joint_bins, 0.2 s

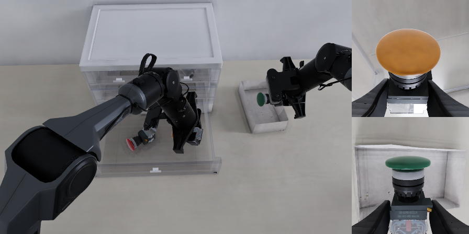R joints -9 118 -89 15 49 -107, 474 -266 107, 32 17 -93, 94 10 34, 38. L joints -36 126 -99 -23 59 -96, 362 -26 93, -2 -37 -93, 96 -25 8, 36. Camera 12 32 697, 56 -1 -83, -2 -100 0

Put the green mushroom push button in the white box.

129 136 116 127 129 130 86 128 131 127 128 128 128 75
